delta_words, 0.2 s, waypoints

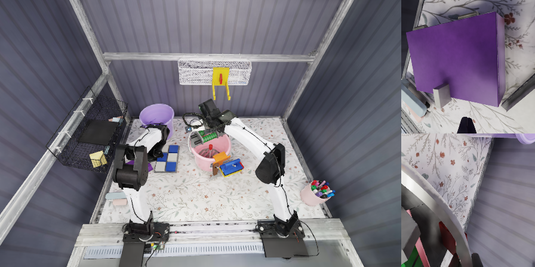R 15 642 611, -29 72 63, -30 -69 65, 11. L -283 777 456, -52 85 -10, 73 50 47, 0. Camera 878, 1 76 64, 100 -1 0

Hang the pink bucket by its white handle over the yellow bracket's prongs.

R right 2 up 16 near 8 tipaway 3 tipleft 1 close 3 L right 0 tipaway 0
